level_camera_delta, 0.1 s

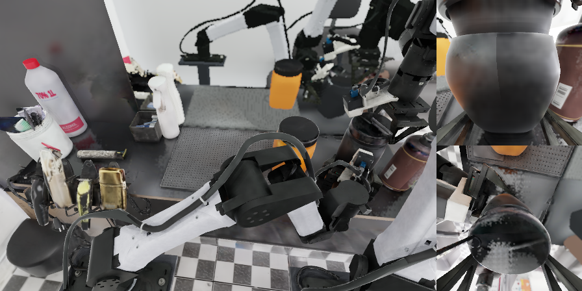R 377 380 413, 0 100 -2, -1 2 100, 90. L 341 498 391, 54 -1 84, 84 1 -54, 88. Camera 539, -3 72 69, 100 4 0

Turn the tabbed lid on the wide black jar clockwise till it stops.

R500511500500500500490 L502499498500501500495
